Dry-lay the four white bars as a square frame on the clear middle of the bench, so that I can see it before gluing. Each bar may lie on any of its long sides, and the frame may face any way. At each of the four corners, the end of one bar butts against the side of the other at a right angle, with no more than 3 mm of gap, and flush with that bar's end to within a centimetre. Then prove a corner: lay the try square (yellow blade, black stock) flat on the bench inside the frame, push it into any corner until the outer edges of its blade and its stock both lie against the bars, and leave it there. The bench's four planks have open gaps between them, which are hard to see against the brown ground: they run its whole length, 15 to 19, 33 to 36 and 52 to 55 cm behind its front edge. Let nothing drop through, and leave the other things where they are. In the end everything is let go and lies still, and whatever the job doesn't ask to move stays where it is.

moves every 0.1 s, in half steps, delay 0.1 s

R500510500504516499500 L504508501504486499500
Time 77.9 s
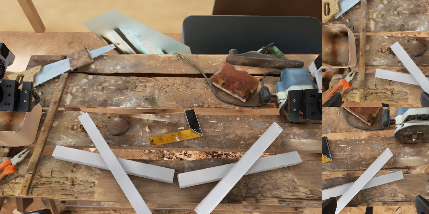C557 R588620330500590544600502495094 L409617335499587549600501500094

R502520501506532500500 L508516502508472500500
R485550487510552501488 L535542488513454498490
R468566474515566500488 L558554476520442498490
R453586461516576501483 L576566463523436494486
R454590459518584503490 L578570465525430493491
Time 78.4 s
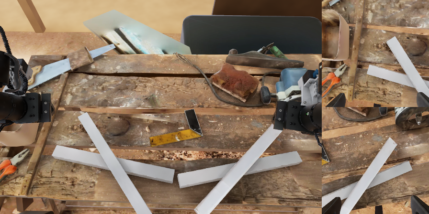C557 R580635324508592539597503474078 L422630329492587548599501514081

R453596463520586504485 L578576470523428492487
R452600464518586503490 L580582470522428490491
R450600464516580503485 L583584467521428492487
R452598464516576503490 L586590466519430493492
R465580471513560500491 L586592466516436496488
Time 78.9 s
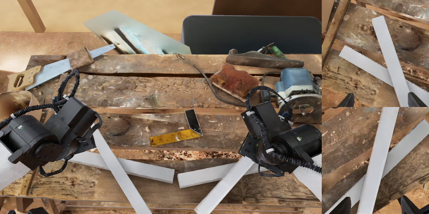C557 R566658313520592533581503441055 L445650319481586547592500538060

R473566477507546496495 L582592464515440498492
R490540486508532494500 L561572471515452500492
R499526491504520493500 L544556478511462504495
R508512494504512493500 L521532487511474505500
R514506496503508490500 L507516496508484507500
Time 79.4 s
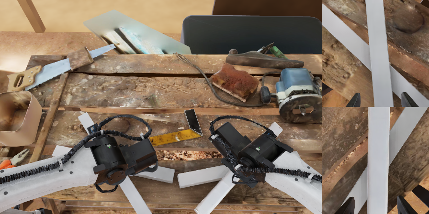C557 R560667310525592530570505429051 L461666312471585544583500555049

R514502496503504490500 L499500502508490507500
R516502496501502490500 L494492505508494507500
R516502495501502490500 L492488506506496506500
R516502495501502490500 L492488506506496506500
R514502494501502490500 L492488506506498506500
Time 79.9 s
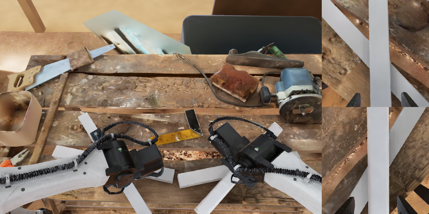C557 R560667310526592531569505427051 L463669311469585543581500559048

R510500495500500494500 L492488506506498506500
R507500496 L493488504504498507500
R507500496 L491490501502498507500
R506500495 L490494499500500506500
R506502495 L485498495498500508500
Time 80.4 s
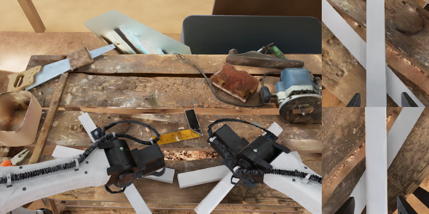C557 R561667310528590532568504427051 L464667313468583546580497560048

R504502495 L487498494498500506500
R504500495 L491500495
L495500496
hold
hold
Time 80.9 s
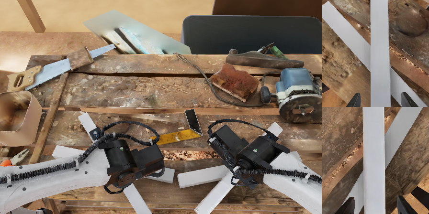C557 R562667309529591531568503427051 L462667312466582545580500560048

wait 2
R491514510503500503500 L510518503501500496500
R485528516504500507500 L517534507502500492500
R484554518506500508500 L519562508502500492500
R483574522506500508500 L520586510502500492500
R483574520504500507500 L516588509502500494500
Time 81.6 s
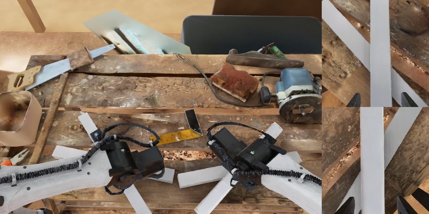C557 R562674309530591530569501427051 L462673312465582545580501560048

R483566520506500508500 L517578507502500492500
R486546519506500508500 L515558507502500492500
R491538510502500507500 L509544505502500494500
R494530505 L509530505502500494500
R492516506 L507522504
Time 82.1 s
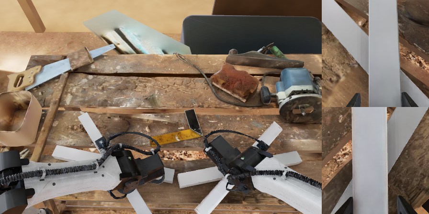C557 R562683309530591530569501427051 L462682312464582544580503560048

R490510505 L509518505
R490510505 L507516504
R490510505 L506516502
R490510505 L506516502
R490508505 L504514501
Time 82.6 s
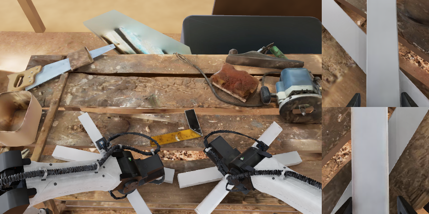C557 R562683309530591530569501427051 L462683312465582545580501560048

R493504504 L504508501
R495502503 L504504501
hold
hold
hold
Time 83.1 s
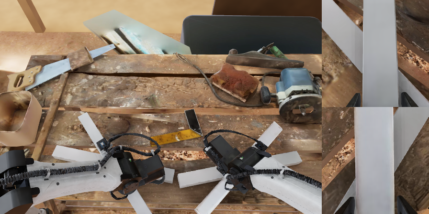C557 R561684310528591530569503427051 L463684313466582545580499560048

hold
R500500500501500498460 L498500499498500501460
R500500500501500498460 L498500499498500501460
R500500500500502500461 L499500498498500499465
R500500500500502500461 L501500498498500499465
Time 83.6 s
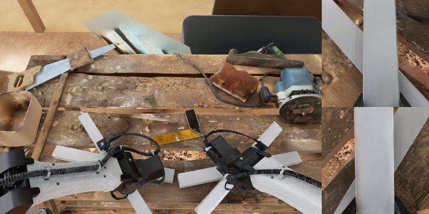C557 R561684310528591530569503427040 L463684313466582545580500560036

R502500501501502498461 L501500498498500499465
R503500497499500498490 L497500497498500501490
R506500494 L494500494497500503490
R511484485494500494490 L492480493496504507490
R517466478490500491490 L490462493493508508490
R521420473486500490490 L502428521494526506490
R523376472486502490490 L514396550495542503490
R508336494499496496490 L526398606506564495490
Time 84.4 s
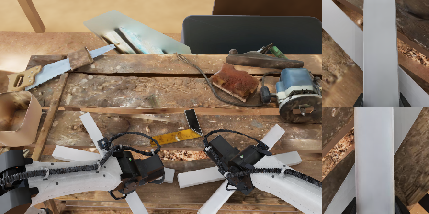C557 R562681307530592524569497427040 L463683312466584543583505556036

R502320507506490500490 L528416647515580492490
R490348547508470500490 L519448663516588495490
R483380585509450499490 L521466665518594495490
R475432622509434497490 L522470660517596493490
R467466649509424497490 L530466662520596489490
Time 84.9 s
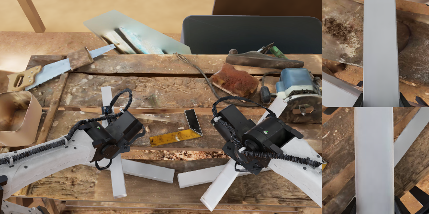C557 R559654318523592531579501439040 L458677337488587547599505516036

R458484665513418500490 L533466665522596488490
R452480678518416503490 L538466669522596488490
R446470682523414507490 L544450679526594483490
R445464686525416508490 L544440683527594479490
R446464684526416510490 L539446673523594478490
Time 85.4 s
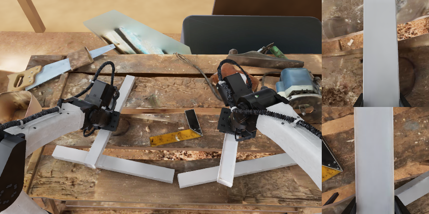C557 R555661344509595531598498478040 L453682361510591541595503470036

R448464683524416510490 L532450662521594479490
R450466677522416511490 L527452652517592480490
R449466675522416511490 L523454643514590481490
R447466672521418513490 L521466642518580482490
R450466664519418512490 L520478640520572481490
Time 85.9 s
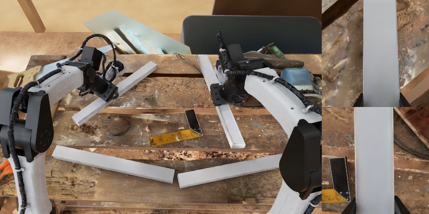C557 R550665371493595530598501518040 L451684390531589532575498434036

R454478657522428511490 L518498604522550484490
R458492650524436511490 L521510569522530484490
R467518613524456510490 L521506521513518485490
R472536585524472510490 L520506510508512488490
R479548548520484510490 L518506510507510490490
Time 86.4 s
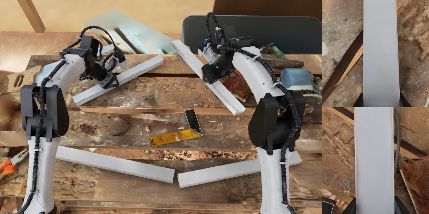C557 R544672399480593531586502550040 L450689406540586531560501420036

R478552545522490511490 L520504508507510490490
R479552542521492513490 L519502508507508490490
R479544542521494513490 L517500507505508491490
R474520538519494512490 L516498509505508491490
R473508527516494509490 L515496507505508491490
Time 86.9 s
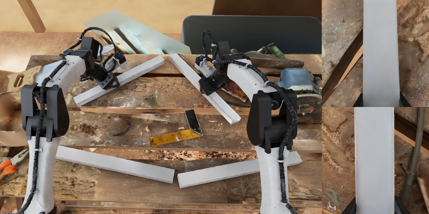C557 R544689399479593529585503553040 L450690406541586531559500420036

R475500522514496509490 L514494509504506493490
R478494518512496508490 L510490507506504495490
R482488518510496507490 L508486509506502495490
R483484516508496507490 L503486509505502497490
R483482516508496507490 L503486509505500497490
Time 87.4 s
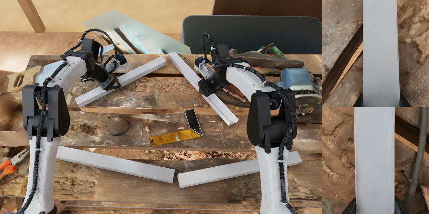C557 R543691400478592531584502554040 L451691406544585530557499418036

R483482516508496507490 L505484510
R483482516508496507490 L504484507
R483484514508496507490 L504484507
R485484514508496507490 L504486507
R487484515507498504490 L504486507
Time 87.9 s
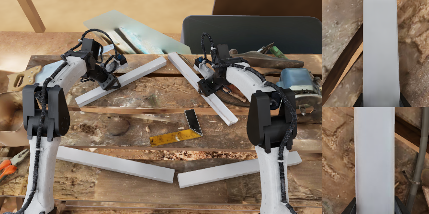C557 R543691400477592531584503554040 L451691406544585530557499418036

R490486514507498504490 L504486507
R493488510 L504486507
R495488511 L504486507
R495488511 L502488507
R495488509 L502488507
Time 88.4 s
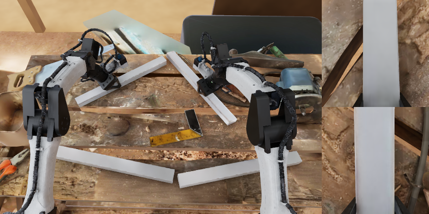C557 R542691400475592532584504555040 L452691406544584530557500418036

R495488509 L503490505
R495488509 L501492504
R495488509 L501492504
R498490508 L501494502
R499492504 L500494500
R501494502 L499494502
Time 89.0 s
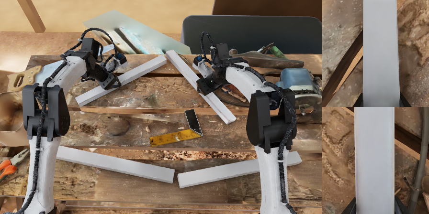C557 R541690401474590534583504555040 L452690407545584531557500418036

R502496501 L500496500
R504496499 L500494500
R504496499 L500496500
R504496499 L500496500
R502496499 L500496500
R503498497 L500496500
R503500497 L500496500
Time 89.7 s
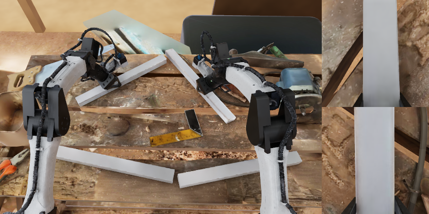C557 R541690402474590534583503555040 L452690407545584531557500418036

R503500497 L500496500
R503500497 L500496500
R498502493 L499500502499502502490
R494504492 L499506504
R489506488 L501506504
R484510483497500497490 L501514498
R485512481 L499524491493502502490
R488514478495500496490 L499528489493502504490
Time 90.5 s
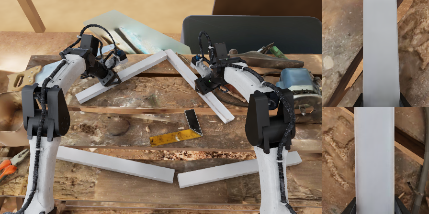C557 R538689401473590534583503556040 L452687409545582534557503418036

R496514480495502496490 L497530489491502503490
R498514480 L497530489491502503490
R498514480 L497530489491502503490
R500514481 L499532489493502502490
R500514481 L499532489493502502490
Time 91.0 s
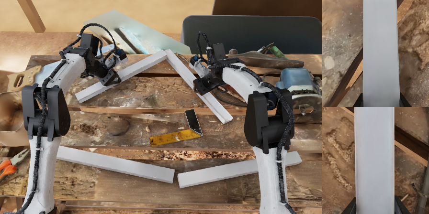C557 R538690401474590534583503556040 L452687409545583533557502418036

R500514481 L499526491493502502490
R501510482 L499520491
R500506485 L497510495
R500500492
R500500494 L499494502
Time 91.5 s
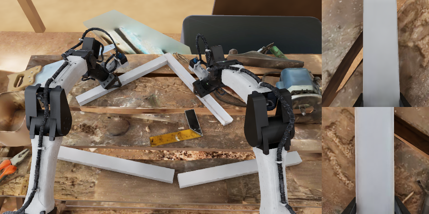C557 R538691400475591533583503556040 L452691408545584530556500417036

R501500496 L499494502
R501500496 L499494502
R501500496 L499494502
R501500496 L499494502
R501500496 L499494502
R501500496 L499494502
R501500496 L499494502
R501500496 L499494502
R501500496 L499494502
R501498498499500502490 L499496504
R501498498501502502490 L499498502500498500490
R501500496 L499500504
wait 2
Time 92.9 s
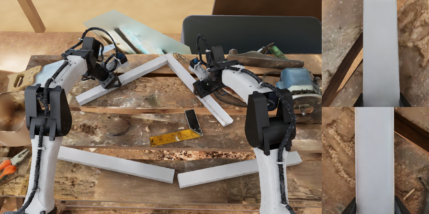C557 R538691398475591533584503555040 L452691408545584530556500417036

R498502506 L499504502
R498502506 L499504502
R498502506 L499504502
R499500504 L499504502
R499500504 L499504502
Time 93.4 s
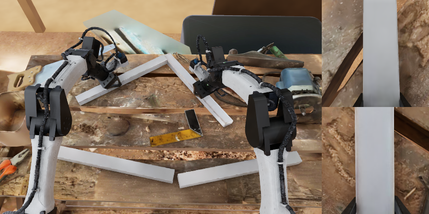C557 R538691398475591533584503555040 L452691408545584530556500417036

R499500504 L499504502
R499500504 L499504502
R499500504 L499504502
R499500504 L499504502
R499500504 L499504502
R499500504 L499504502
R499500504 L499504502
R499500502500500500514 L500502500500500500515
R500500500500500500514 L502500499500502500515
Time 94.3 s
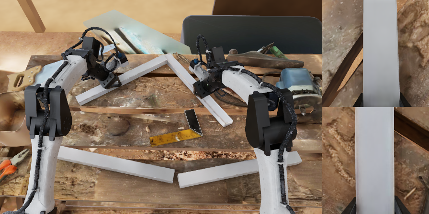C557 R538691398474591533584503555040 L452691408545584530557499418036

R501500498498500499535 L501500496500502500536
R505506489495500496523 L499506489496502501523
R511496478489502495512 L499498477489502503512
R513484471485502493500 L497486468484500504500
R516442476487508494500 L495442475489494503500
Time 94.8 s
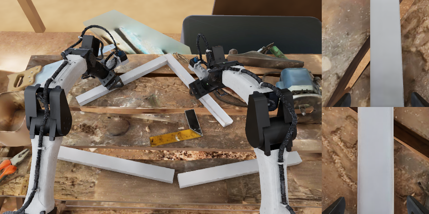C557 R537690400472589536583504556074 L452687410545582534557503418072

R518404482489514495500 L492412479489486503500
R529400467495538496500 L487418460491462503500
R540416443497562497500 L482436442492438506500
R553466401487576494500 L477476403483426509500
R556506394483582493500 L480478408488420511500
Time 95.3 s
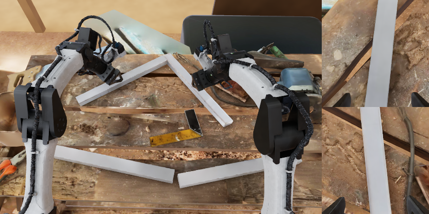C557 R538672395474588541590506543074 L452677404539584537570499428072

R559532395482584490500 L476482413490418512500
R565536397480586490500 L469490411490416512500
R567526397485588489500 L463494409488416511500
R566516399486588490500 L460496404486414512500
R568512395489588488500 L461494402486414510500
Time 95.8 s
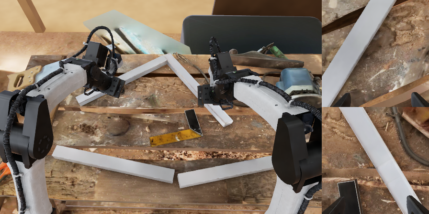C557 R545673372492592539599510495074 L455676384517590541595495470072

R569514391487588488500 L458496397486414512500
R571518384483588488500 L457498388484416512500
R573522376479588487500 L454502383482416511500
R575522370477586487500 L451506374478416512500
R577522365476586484500 L448508369473416513500
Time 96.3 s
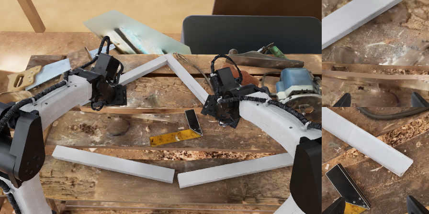C557 R550673356504593538588515455074 L456674371503592540599492510072

R576520362474584484500 L447508367473416513500
R576518360474584484500 L446508362473416513500
R577518358474584482500 L445506360473416513500
R577516356474582482500 L443504359474416511500
R576514360474578482500 L442504361474418511500
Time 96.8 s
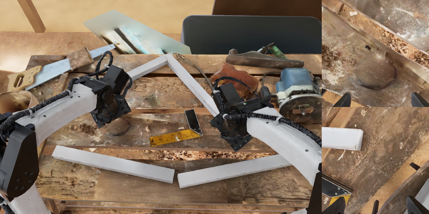C557 R556674337512595528557516420074 L458674355493596529583490554072

R576512362474574482500 L442504361474418511500
R570510381475560480500 L444504362474420511500
R563510396475548480500 L447504360474420509500
R554508418475532478500 L449504359475424507500
R551508430475520478500 L450504361475428507500
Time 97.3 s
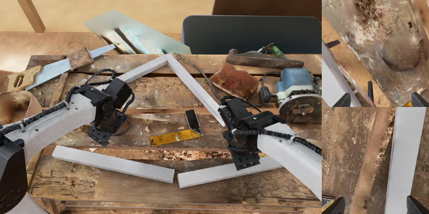C557 R562674321517597519523515404074 L457674338490598516545490589072

R546508439475512478500 L450504376476444509500
R544508444473508477500 L450504391478456512500
R543508448473506477500 L448506409479472514500
R543508448474506475500 L449506422480484517500
R542508450473506477500 L448506432482492519500
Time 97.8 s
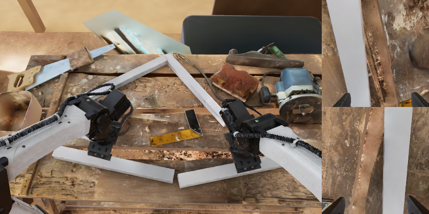C557 R562674320517597519520515403074 L457674329493599510520491598072

R542508450473506477500 L448506438482498519500
R539508453475504478500 L447506440481500521505
R535508461479502479500 L449506441481500521505
R529506467482500484500 L449506442481500521500
R521502473486500490500 L451504447482500519500
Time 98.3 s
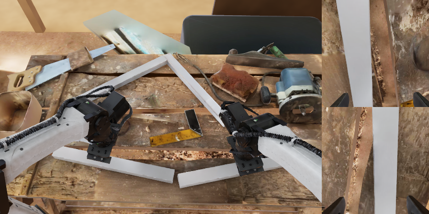C557 R565675317523597513519508402074 L456674327492599509518493598076

R513502479490500493500 L460500461487502517500
R509502486493500496500 L469498472490502514500
R502502492 L476500482492502512500
R501502496 L483500488495502509500
L489500495496502505500
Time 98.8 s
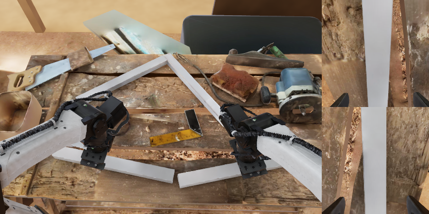C557 R567675314527596508519502402074 L451674321486599503519500598077

L496502499
hold
hold
hold
R494516513505500504500 L507518511503500497500
R489532522509500505500 L513534519508500494500
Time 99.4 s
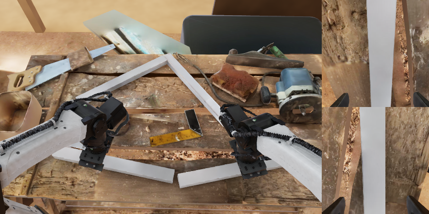C557 R568675313527596507519502402074 L450674321485599502519501598077

R488558526511500505500 L517560520508500494500
R484574531513498506500 L522580525511500493500
R485572527511498505500 L520580525508500494500
R485564527511498505500 L518574524508500494500
R486544525509498505500 L516554522508500494500
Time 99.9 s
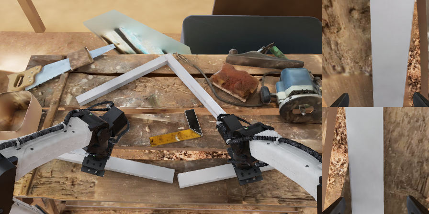C557 R568688312529596504519499402074 L449687319483599500519504598077

R490532520507500504500 L513540519506500495500
R490516520509498505500 L513526519506500495500
R490508518509498505500 L513518519506500495500
R490504518509498505500 L514514517506500495500
R490502518507500504500 L512512514505500497500
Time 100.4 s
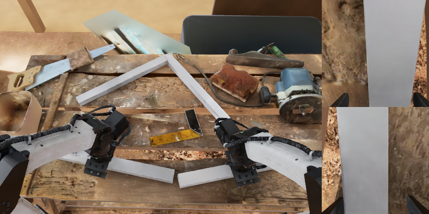C557 R568692312528596504519499402074 L450690319483599500519503598077

R491500516507500504500 L510512514
R491500516507498504500 L509510511
R491500514505498504500 L508506509
R493500510 L505502506
R494500505
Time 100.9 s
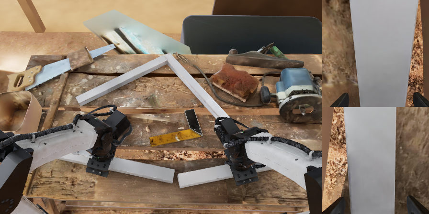C557 R568692314528596507519502402074 L451692321485599502519501598077

R495500503
hold
hold
hold
R498500499500500500460 L499500498500500500460
R498500499500500500460 L499500498500500500460
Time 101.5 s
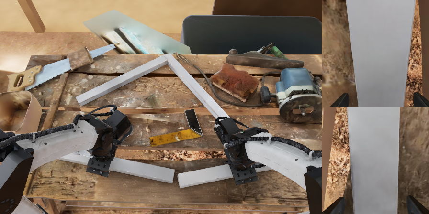C557 R567692314527596508519503402065 L451692321485599502519501598067

R498500499500500500460 L499500498500500500460
R500500500500500500460 L500500500500500500460
R500500500500500500460 L499500498500498500461
R500500500500500500460 L499500498500500500461
L497500495
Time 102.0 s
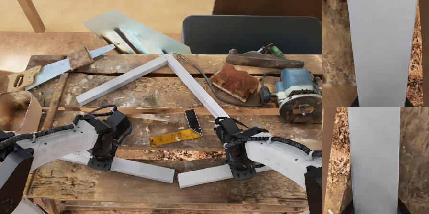C557 R567692314527596508519503402040 L451692321484599502519501598040

L496500493498500501490
L490484486493500504490
L486468479490500505490
R501500496498500499490 L486426483490508505490
R502498492 L487384488493516504490
R505480483492500498490 L499380518500540500490
R510464474489500496490 L509396547506560494490
R500420481490496497490 L505436552506570495490
R485378495494494498490 L497464549502574499490
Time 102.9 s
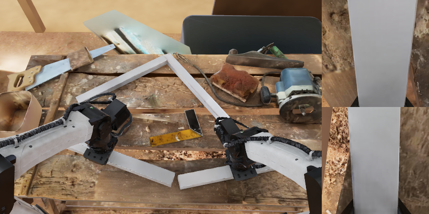C557 R568691312528596503519498402040 L452679325485599505540501591040

R435384535506476502490 L496476549502574501490
R392414553510460503490 L503478557502576499490
R367462551504450499490 L511480572508572494490
R363490552501448498490 L517480582513570491490
R390522546502460499490 L518508579516552490490
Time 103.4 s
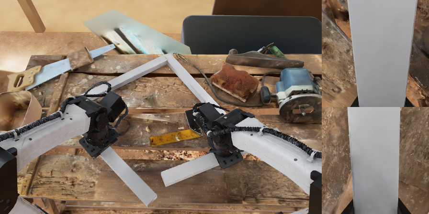C557 R549678322523596514540504408040 L450679329485599506571506570040

R411542544508470502490 L520534571516538488490
R445550529506484502490 L512546556514522490490
R462550522506494500490 L500548540507510492490
R471530514506496500490 L496528532504504493490
R476514509504498499490 L498510533504502493490
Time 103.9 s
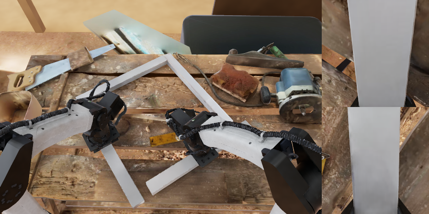C557 R535689326522596515554501416040 L449689336487599510582506556040

R485500508 L504496528507502492490
R491494508 L507492525507502492490
R493490510506502502490 L508490521507502492490
R492488512506502502490 L509490519507502492490
R492488512506502502490 L509490519507500492490
